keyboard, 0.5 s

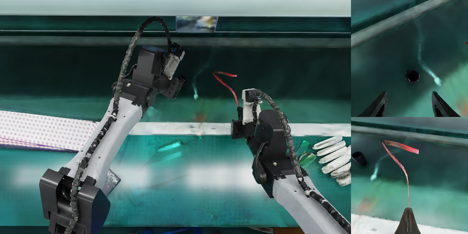R 201 584 237, -8 55 83, 99 -5 13, 1. L -4 586 354, 41 70 59, 82 -1 -57, 62. Camera 683, 0 94 35, 100 0 0

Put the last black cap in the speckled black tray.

R> d9 r1 s1 x1 L> d22 f16 w6
